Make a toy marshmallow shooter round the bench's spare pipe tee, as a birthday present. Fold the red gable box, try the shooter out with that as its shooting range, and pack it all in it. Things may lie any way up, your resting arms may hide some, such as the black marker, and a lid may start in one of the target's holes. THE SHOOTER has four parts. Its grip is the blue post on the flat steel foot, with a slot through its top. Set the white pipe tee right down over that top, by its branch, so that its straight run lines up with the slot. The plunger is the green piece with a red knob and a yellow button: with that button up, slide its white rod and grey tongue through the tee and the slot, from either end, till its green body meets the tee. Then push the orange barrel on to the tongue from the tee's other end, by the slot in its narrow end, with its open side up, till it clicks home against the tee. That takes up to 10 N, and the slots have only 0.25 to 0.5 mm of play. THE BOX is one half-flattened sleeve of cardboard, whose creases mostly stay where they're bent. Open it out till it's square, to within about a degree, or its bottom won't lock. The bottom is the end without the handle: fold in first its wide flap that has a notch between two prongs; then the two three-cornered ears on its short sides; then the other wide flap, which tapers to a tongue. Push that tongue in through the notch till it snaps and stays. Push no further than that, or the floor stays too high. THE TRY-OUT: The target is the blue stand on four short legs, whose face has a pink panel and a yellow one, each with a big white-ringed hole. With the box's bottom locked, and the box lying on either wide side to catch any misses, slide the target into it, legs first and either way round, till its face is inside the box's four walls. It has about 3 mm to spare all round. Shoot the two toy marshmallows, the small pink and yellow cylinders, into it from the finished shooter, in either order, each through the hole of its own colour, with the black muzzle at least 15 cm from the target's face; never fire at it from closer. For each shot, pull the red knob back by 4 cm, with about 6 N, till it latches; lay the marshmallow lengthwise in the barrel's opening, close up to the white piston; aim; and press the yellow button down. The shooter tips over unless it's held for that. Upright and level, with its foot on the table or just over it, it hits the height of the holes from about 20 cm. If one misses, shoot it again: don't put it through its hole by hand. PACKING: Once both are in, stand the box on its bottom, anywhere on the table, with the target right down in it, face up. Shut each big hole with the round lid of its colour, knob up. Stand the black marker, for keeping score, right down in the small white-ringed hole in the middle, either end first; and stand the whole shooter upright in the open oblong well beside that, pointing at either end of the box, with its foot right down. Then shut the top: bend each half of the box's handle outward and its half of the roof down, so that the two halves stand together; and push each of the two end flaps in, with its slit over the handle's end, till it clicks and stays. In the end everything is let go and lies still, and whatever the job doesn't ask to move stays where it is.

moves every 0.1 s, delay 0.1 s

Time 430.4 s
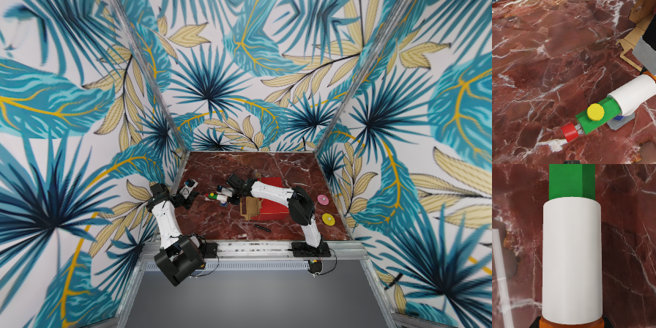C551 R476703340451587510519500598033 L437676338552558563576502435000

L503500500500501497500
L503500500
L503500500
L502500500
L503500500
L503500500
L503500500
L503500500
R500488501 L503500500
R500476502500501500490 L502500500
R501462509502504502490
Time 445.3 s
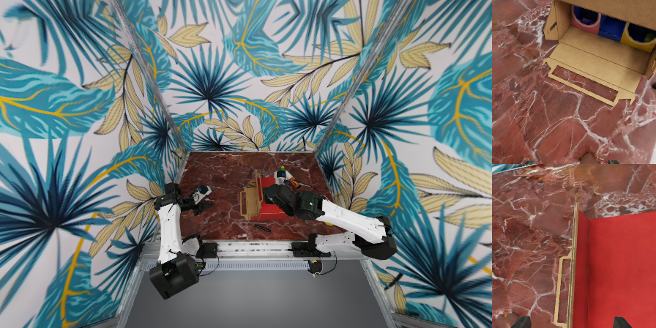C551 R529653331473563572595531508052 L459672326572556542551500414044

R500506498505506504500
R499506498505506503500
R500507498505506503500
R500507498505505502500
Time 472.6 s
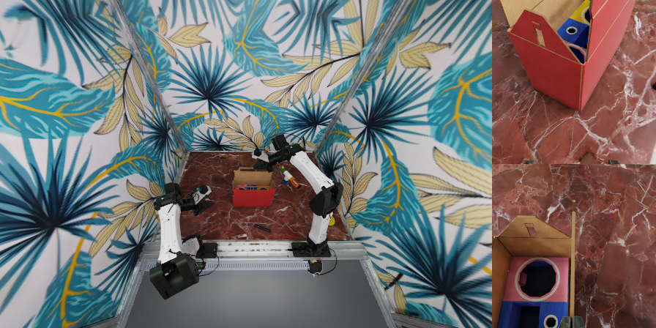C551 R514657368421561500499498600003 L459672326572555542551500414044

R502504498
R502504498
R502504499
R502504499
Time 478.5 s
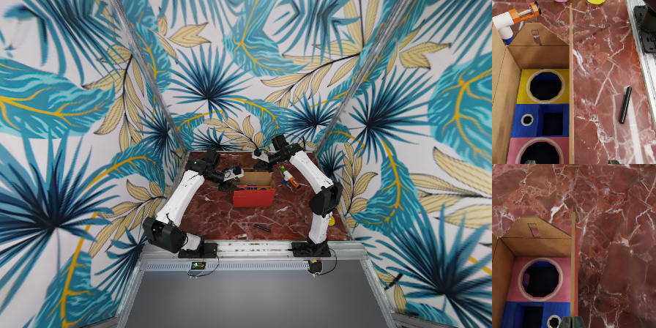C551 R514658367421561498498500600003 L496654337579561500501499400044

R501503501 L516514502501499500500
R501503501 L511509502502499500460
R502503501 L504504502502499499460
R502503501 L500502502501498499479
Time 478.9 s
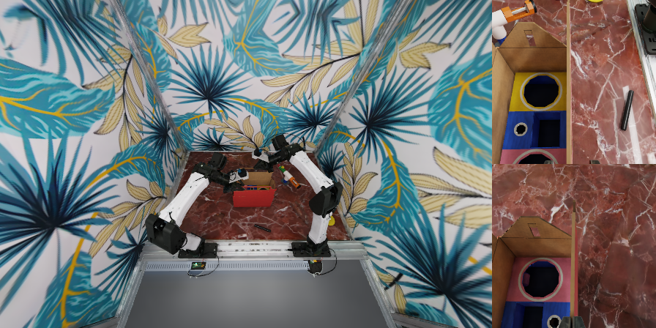C551 R514658367421561498498500600003 L500658337579562500501499400012

R501503501 L499502500
R501503501 L499502500
R501503501 L499502499
R501503508 L499503492502500500499
R501504515 L499504485503500500499
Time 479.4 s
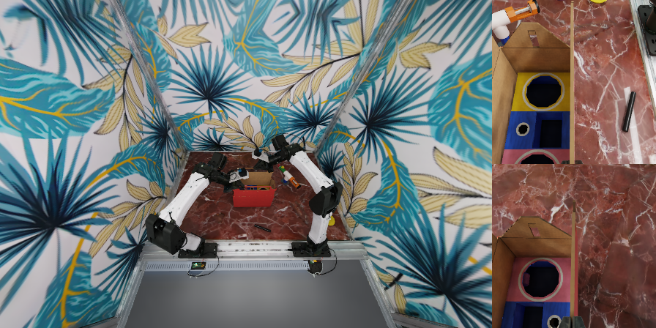C551 R514658367421561498498500600003 L501658338579561501502499400002

R501506521 L499506479504500500499
R501507524 L500507475504500500499
R501510521 L500509477
R501511516 L499510482502500500499
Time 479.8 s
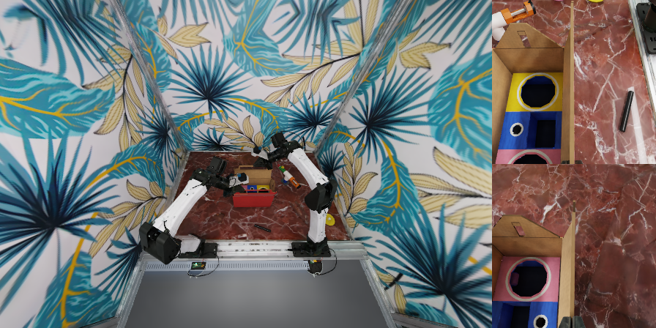C551 R514659373421561499498499600003 L501659332579561503502503400002

R501509512 L499510486
R501505506 L499508490
R501505504 L499508492502500500499
R501503503 L499508492
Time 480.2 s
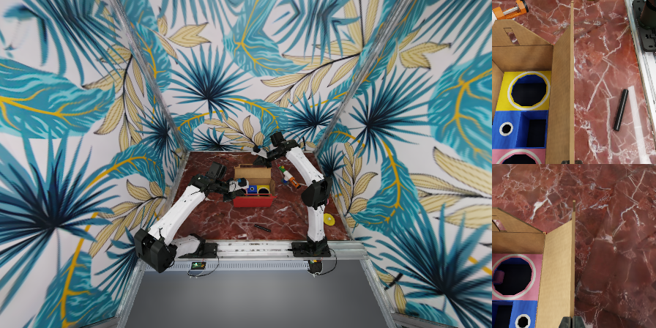C551 R514662378421561499498499600003 L501661328579561504502504400002

R501504504 L499509492
R500505505 L499509492
R500505504 L499509493502500500499
R501503503 L499508495
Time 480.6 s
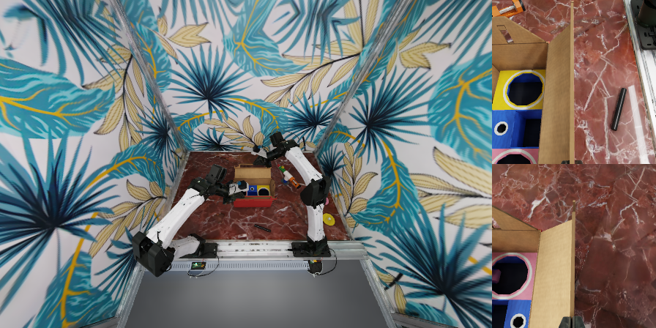C551 R514664380421561499498500600003 L501662326579561504502505400002

L499506497
R501498500 L499504498
R501497499 L499504499
R501497499 L499504499
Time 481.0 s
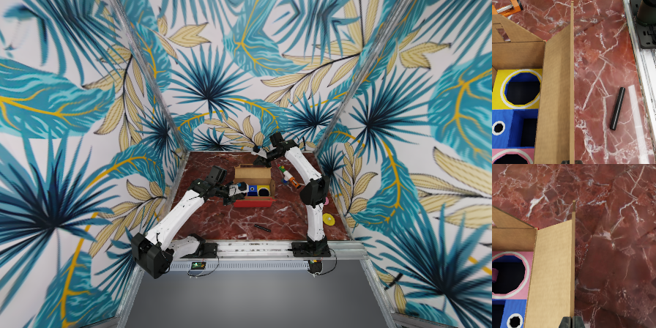C551 R514665380421561499499500600003 L501663325579561504501505400002

R501497499 L499503499
R501497499 L499504499
R501497499 L499504499
R501497499 L499504499
R501497499 L499504499
R501498500 L499504499
L499502500
hold
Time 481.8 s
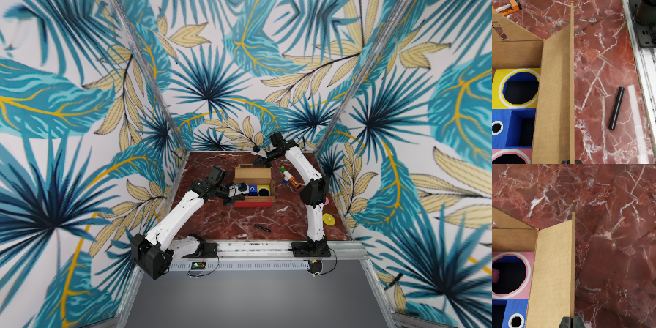C551 R514664380421561499499501600003 L501664325579561504501505400002

L499500502
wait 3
R500500500501500500529 L499501501501499501529
R500500500501500500529 L499500501501500501529
R499498501502500501519 L500500500501500500519
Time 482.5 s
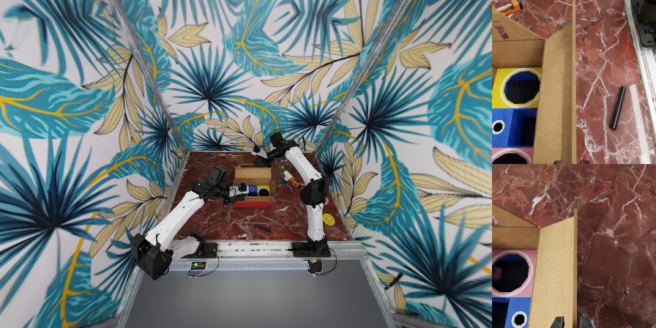C551 R515665379422563498499502600020 L501664325579561505502507400020

R497496503503499502500
R497496503503499503500 L500499498
R497495503503499503500 L500498497
R505488503503499504500 L491491496
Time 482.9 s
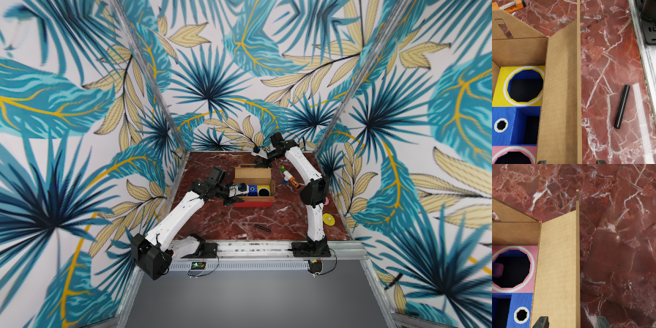C551 R515666379423564498499503600030 L501665326579561507502508400030

R514481503503499504500 L482484495
R520474503503499504500 L475478494
R523469503503499504500 L474471490499503499500
R513478499502498505500 L484476486498505498500
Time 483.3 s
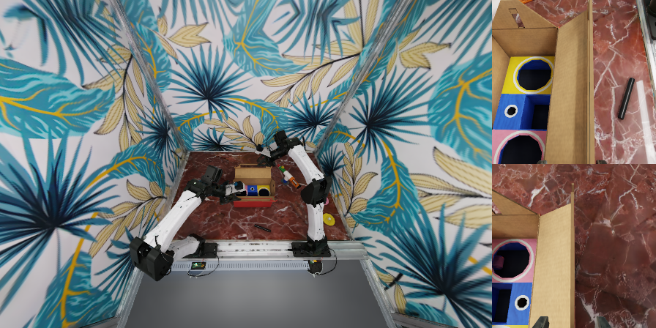C551 R521662380424565500501501600030 L495662328577563510506509401030

R502488495500497505500 L493485484497506498500
R494495493499496505500 L499493484496505498500
R491494495500496505500 L500493488497504497500
R491493496501496506500 L501492491498503497500
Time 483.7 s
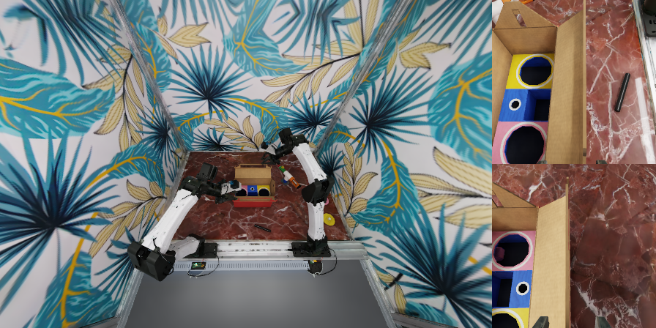C551 R526659381425566501502501600030 L492659326577563509504509400030

R490493498501497506500 L501492491498503497500
R490491499502497506500 L501492492498503497500
R490491499502497506500 L501492492498503497500
R490491499502497506500 L502492492498503497500
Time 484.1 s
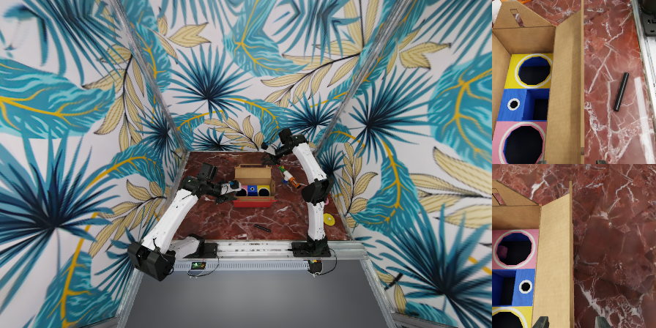C551 R526660380425566500501502600030 L492659326577563508504509400030

R490491500502497507500 L502491492498503497500
R489491500503497507500 L502491492498503497500
R489490500503497507500 L502491492498503497500
R489490500503497507500 L502491493498502497500
R489491500502497507500 L502491493498502497500
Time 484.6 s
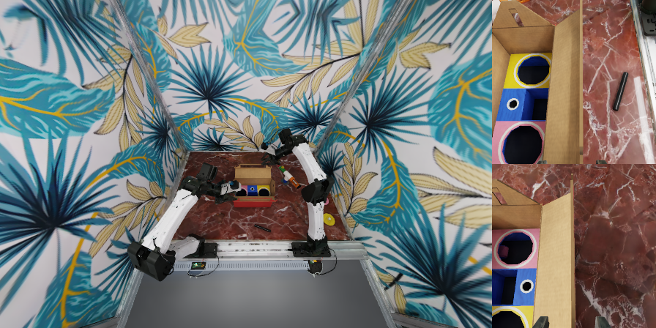C551 R526660380425566499501502600030 L491659326577563508503508400030

R489491500502497507500 L502492494499502497500
R489490500503497507500 L501492495499502497500
R490490500503497507500 L501492495499502497500
R490490500503497507500 L501493495499502497500
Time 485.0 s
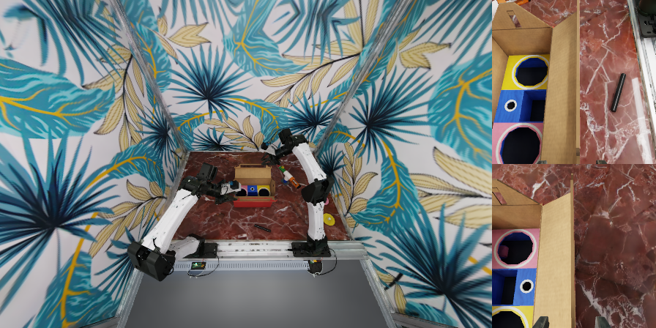C551 R526660380425566499501502600030 L492659325577563507503508400030

R489490500503497507500 L501493495499502497500
R489490500502497507500 L501493496
R489490500502497507500 L501493496
R490490500502497507500 L501493496
